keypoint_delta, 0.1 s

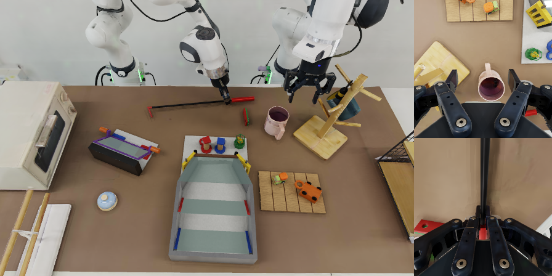R 101 864 813, 30 95 -4, -19 10 98, 9. L 311 615 582, -1 98 -18, -100 0 7, 73. Camera 886, 1 82 58, 100 -1 0

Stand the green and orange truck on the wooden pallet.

R503502499499501509502499491 L500500500505500500496500500
